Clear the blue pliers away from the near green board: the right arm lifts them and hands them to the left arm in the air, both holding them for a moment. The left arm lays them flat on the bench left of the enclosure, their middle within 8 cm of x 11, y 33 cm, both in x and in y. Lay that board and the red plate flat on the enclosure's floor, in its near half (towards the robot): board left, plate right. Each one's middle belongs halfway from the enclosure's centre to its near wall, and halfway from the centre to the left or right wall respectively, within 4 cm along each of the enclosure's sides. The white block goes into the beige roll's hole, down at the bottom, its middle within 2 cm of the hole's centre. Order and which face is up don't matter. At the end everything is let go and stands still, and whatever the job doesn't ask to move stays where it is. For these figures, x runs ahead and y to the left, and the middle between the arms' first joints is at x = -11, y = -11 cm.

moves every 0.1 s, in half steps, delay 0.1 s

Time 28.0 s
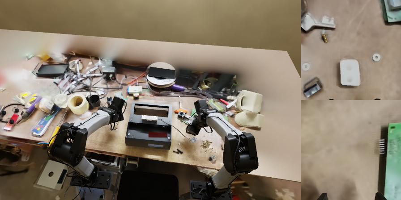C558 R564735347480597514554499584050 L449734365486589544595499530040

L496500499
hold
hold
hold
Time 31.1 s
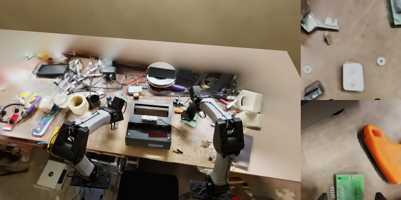C558 R558735368478596515553499585050 L448738366485589543595501532040

R488548500 L497526522
R492544499500500500500 L498526518
R496530499 L497520510
R498520500 L498516502
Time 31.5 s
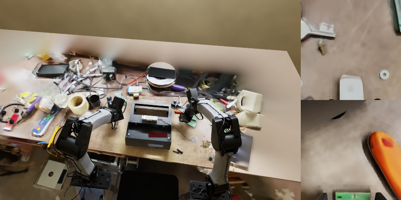C558 R557741368478597515553499585050 L448741370486588544595499532040

R499512496 L499512496
R499510494 L497510494
R499512494 L497512494
R499512492 L497510494
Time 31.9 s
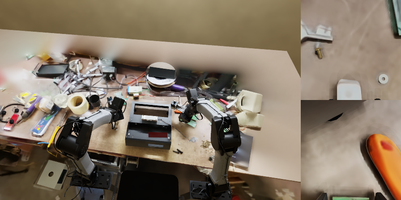C558 R557742368478596515553499585050 L448742369486588545595499531040

R499508494 L498504498
R500504498
hold
hold
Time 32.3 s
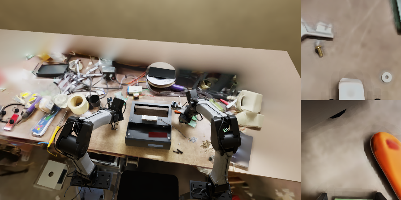C558 R557742368478596515553499585050 L448742369486588545595499531040

R500502500500500500475 L500500498498498500474
R500502500500500500475 L500500498498498500474
R500502498500500500486 L500500498498498500486
R500502498500500500491 L500500498498498500491
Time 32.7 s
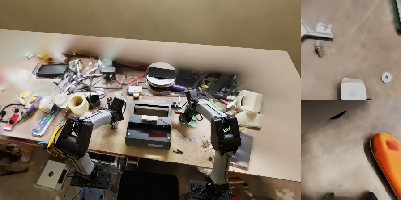C558 R557742368478596515553499585035 L448742369486588545595499531024

R500502498500500500491 L500500498498500500491
R500502498500500500491 L498500498498500500491
R495494489 L501492494
R490484481 L503484490
R489456478 L504466482
R487428478 L505448476
R492382487 L497424475498502498490
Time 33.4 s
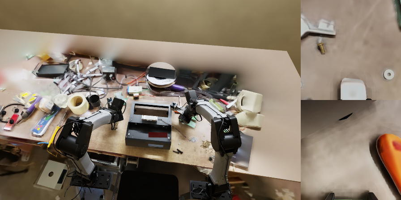C558 R555741365478597512552501585035 L447740366485590541595502531024

R496340498 L490402487501504496490
R468320496508496501490 L463396505497508494490
R441324476504490501490 L435404518491512495490
R400378447498482500490 L410418525484518496490
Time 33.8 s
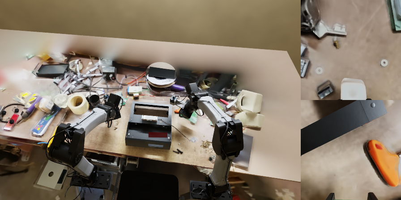C558 R550720368477596517551497586035 L442728368488591541595499532024

R378424430494478497490 L408426525480524495490
R369460425493478495490 L410438527476532495490
R365466436499478496490 L412452527474534497490
R365472452502480498490 L410468525470536496490
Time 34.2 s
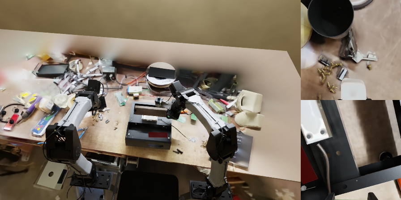C558 R526712356474596510535500594035 L423716375491594534596499528024

R366486457501482496490 L408476523470536494490
R368492459501482496490 L410484525472536494490
R366490459501480496490 L412492523472534494490
R376488462502482496490 L425498517474532495490
